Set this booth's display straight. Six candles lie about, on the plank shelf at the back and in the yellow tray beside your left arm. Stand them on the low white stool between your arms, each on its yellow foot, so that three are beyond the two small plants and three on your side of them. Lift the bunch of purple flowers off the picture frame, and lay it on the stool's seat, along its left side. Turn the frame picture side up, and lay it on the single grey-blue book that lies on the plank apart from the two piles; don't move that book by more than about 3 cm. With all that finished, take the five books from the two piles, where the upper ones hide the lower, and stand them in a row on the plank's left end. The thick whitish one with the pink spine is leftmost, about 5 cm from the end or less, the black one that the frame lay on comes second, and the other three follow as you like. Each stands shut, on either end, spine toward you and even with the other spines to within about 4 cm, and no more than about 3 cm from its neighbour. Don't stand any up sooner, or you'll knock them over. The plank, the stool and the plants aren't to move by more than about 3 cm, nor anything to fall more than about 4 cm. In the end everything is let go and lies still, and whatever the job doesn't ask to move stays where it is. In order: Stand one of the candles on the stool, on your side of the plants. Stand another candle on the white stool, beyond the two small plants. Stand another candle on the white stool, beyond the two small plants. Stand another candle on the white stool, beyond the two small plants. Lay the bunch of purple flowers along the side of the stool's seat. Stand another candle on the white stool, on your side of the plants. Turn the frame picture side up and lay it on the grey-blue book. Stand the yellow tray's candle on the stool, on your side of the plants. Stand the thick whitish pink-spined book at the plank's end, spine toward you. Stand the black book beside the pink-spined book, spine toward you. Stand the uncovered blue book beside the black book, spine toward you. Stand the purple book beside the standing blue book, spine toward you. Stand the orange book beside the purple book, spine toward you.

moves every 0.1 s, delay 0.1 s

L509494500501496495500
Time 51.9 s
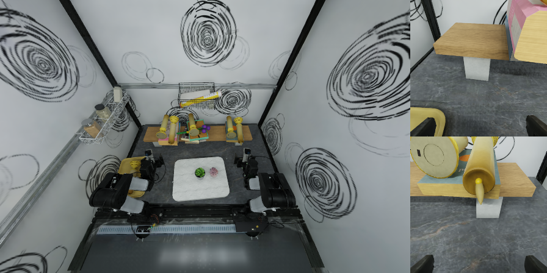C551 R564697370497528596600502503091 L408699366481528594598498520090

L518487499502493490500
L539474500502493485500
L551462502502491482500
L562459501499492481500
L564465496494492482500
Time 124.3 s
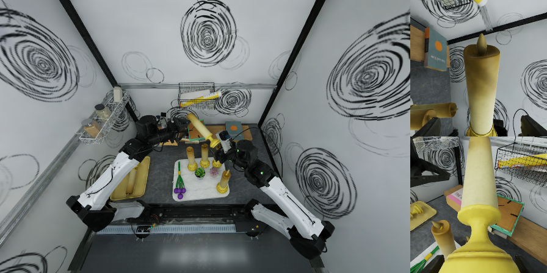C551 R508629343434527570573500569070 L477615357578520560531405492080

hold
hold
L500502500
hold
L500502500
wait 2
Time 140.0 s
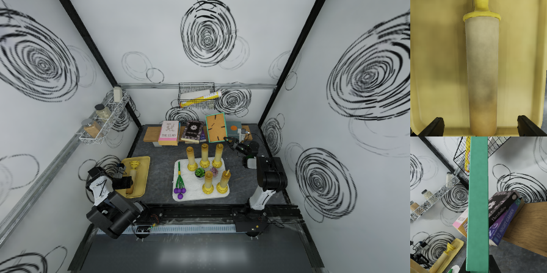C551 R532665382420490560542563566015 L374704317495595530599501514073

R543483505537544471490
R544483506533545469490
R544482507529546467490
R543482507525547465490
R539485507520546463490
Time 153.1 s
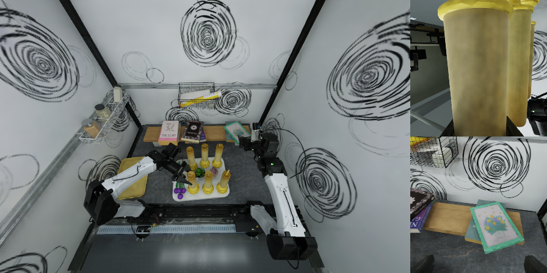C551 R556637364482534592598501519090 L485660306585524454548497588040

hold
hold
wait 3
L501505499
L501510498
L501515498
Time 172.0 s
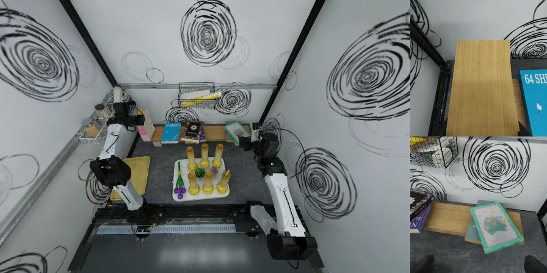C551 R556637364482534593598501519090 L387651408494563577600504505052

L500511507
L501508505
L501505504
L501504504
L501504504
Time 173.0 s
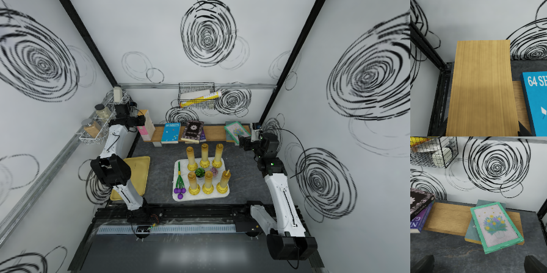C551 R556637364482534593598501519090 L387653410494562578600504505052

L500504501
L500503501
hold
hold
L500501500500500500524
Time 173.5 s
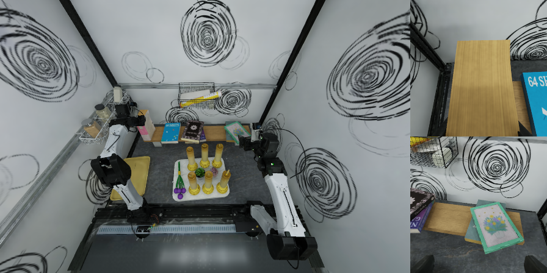C551 R556637364482534593598501519090 L387654410494562578600505504052

L500502500499500500524
L501506497497500499517
L502520489490500498500
L503527486487500497500
L503528485487500497500
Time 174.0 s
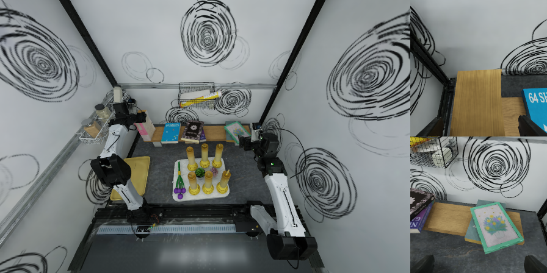C551 R556637364482534593598501519090 L386647414493552585600506504075

L503524480487500497500
L503518475488500498500
L503511470490500498500
L502503465492500498500
L502497461493500498500
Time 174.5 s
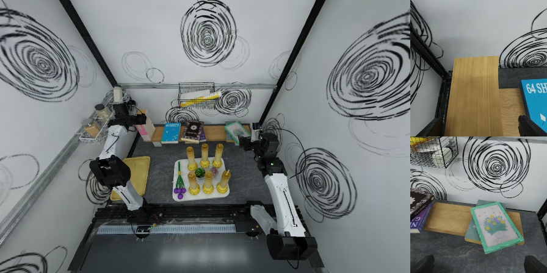C551 R556637364482534593598501519090 L387648410494556582600506504075

L502496459493500498500
L506499455492498495500
L510503453492496491500
L526516454495491477496
L541526457498486465500
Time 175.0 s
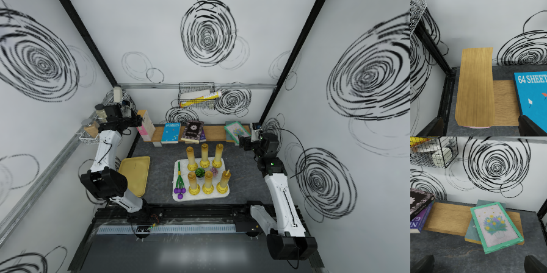C551 R556637364482534593598501519090 L388640396493554584600503506074

L557539465502484456493
L568539475507484452495
L569539482510484450492
L565535487512483450495
L562531490513483450493
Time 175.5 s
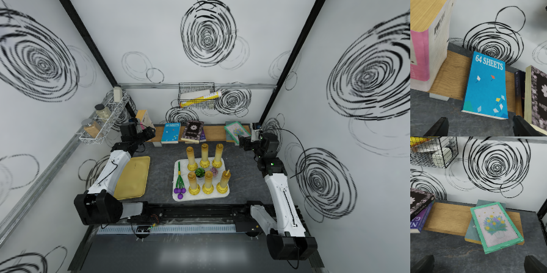C551 R556637364482534593598501519090 L414655381510550586587454517063

L560528491514484449495
L558525492513486449492
L555523491513487449495
L554519492511489451500
L553522493509491453500
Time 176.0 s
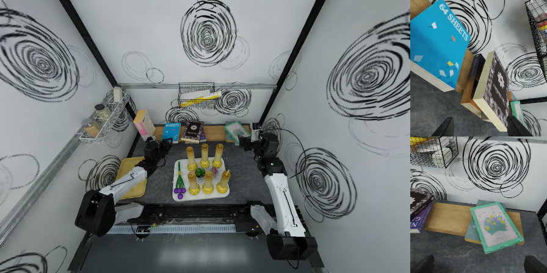C551 R556637364482534593598501519090 L443670374525529592546412515053

L550522497506494460500
L548520499506497467500
L533512512505497478500
L521509521503497486500
L508502528501496492500
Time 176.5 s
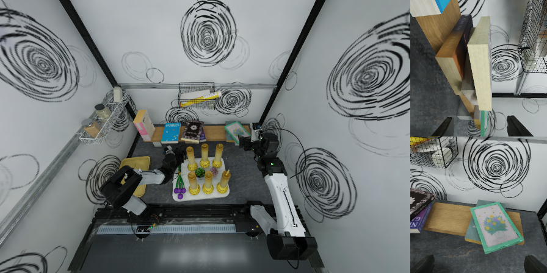C551 R556637364482534593598501519090 L466681374535512593509401510053

L503500530500495496500
L498507519497496499500
L497516510495497501500
L497521503494498503500
L497522503494498503500
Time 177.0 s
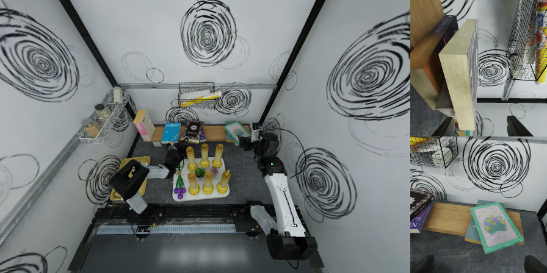C551 R556637364482534593598501519090 L468676381533504594501400504053

L497522502494498503500
L497521502494498503500
L497518502494498503500
L497513501495498502500
L497510501496499502500
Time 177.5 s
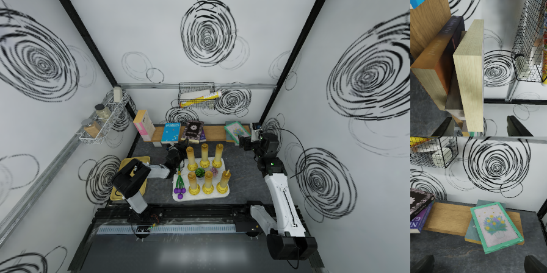C551 R556637364482534593598501519090 L468679382532507594502400507053

L498507501
L499504500
hold
hold
hold
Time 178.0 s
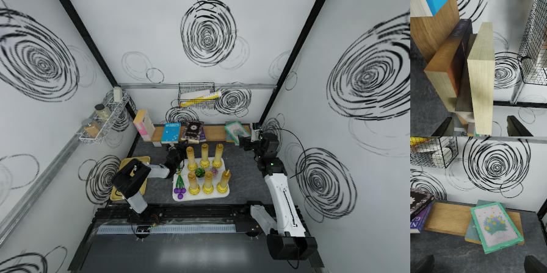C551 R556637364482534593598501519090 L467681382531511594504401510053

L501498500
L501498500
L501498500
L501498500
L501498500
L501498500
L501498500
L503498507
L505497515
L505498521
L503502522
L502506518
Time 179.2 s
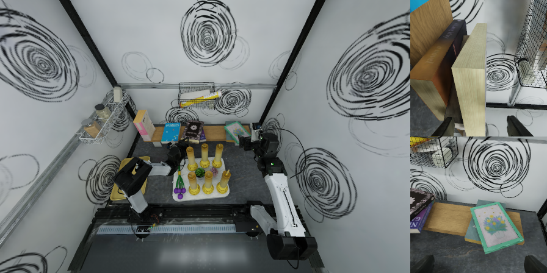C551 R556637364482534593598501519090 L468679387530509595503400508053

L502506515
L502506509
L501505505
L501505502
L501505501
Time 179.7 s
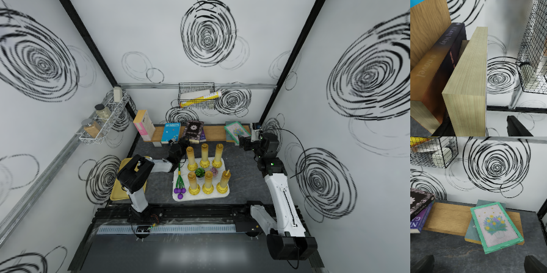C551 R556637364482534593598501519090 L469680391530510595503400509053

L501504501499501500460
L501504501499500500460
L500503501500500500476
L500502501500500501485
L500502501500500501485
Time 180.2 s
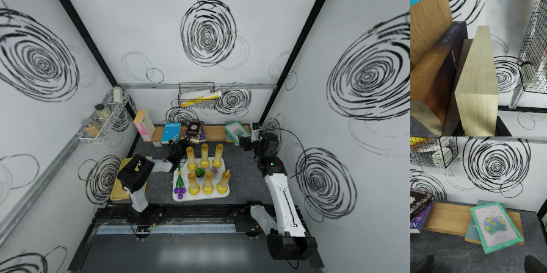C551 R556637364482534593598501519090 L469680391531510595503400510025

L499502500500500501485
L503503497500508501490
L508504493500517501490
L508504490500521501490
L509504486500524501490
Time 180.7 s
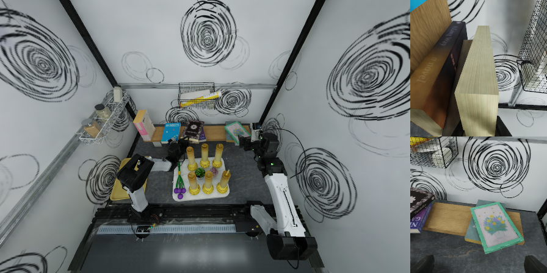C551 R556637364482534593598501519090 L468680393535510593503400509025

L512503482500526501490
L513502480500527502490
L514502477500528502490
L515502476500529502490
L514503475499529502490
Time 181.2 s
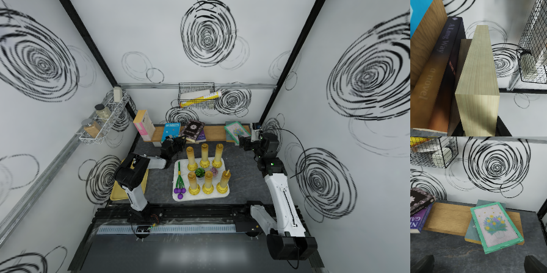C551 R556637364482534593598501519090 L463680394551508585504400507025

L513503476499529502490
L511503477498529501490
L511503479498529501490
L510503480498529501490
L510505482499529501490
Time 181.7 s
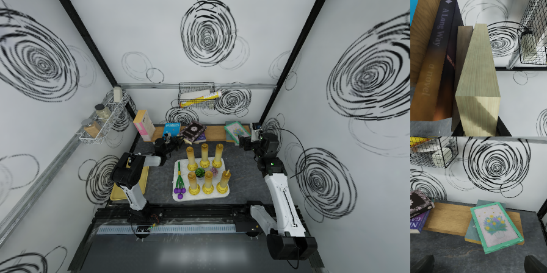C551 R556637364482534593598501519090 L460679392569508572506400505024

L508506483499529501490
L507507483498528500490
L506507487497524500490
L505508490495520500490
L507507489495515500490
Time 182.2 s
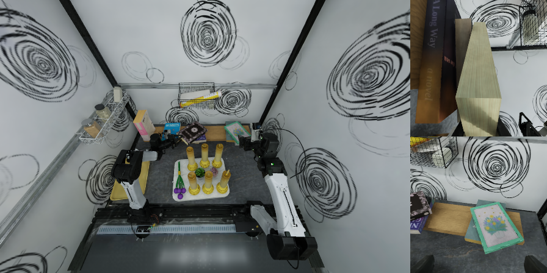C551 R556637364482534593598501519090 L458679393583507555508400501024

L509507486495512500490
L510508485495509500538
L510508485495509499538
L509506488497507499525
L507507491496504500500
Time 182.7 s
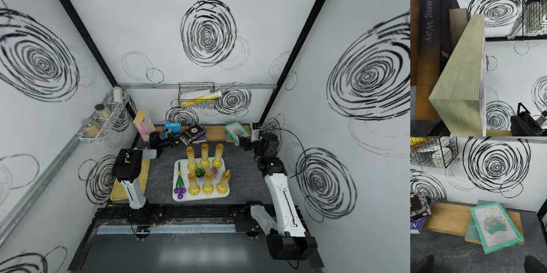C551 R556637364482534593598501519090 L458679392588508547508400501060

L506509492495503500500
L505509493495502500500
L504507495496501500500
L497501504500488499500
L490496511502476499500
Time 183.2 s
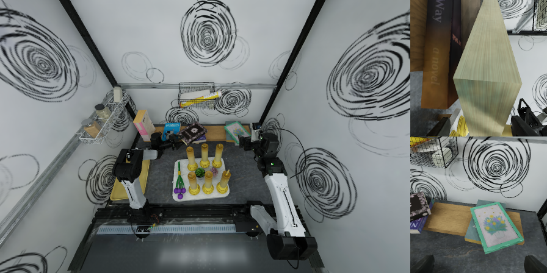C551 R556637364482534593598501519090 L460683389590511543508401508061

L490493509505467499500
L489481508509463499500
L489476506510463498500
L488475506511463497500
L489475506512464497500
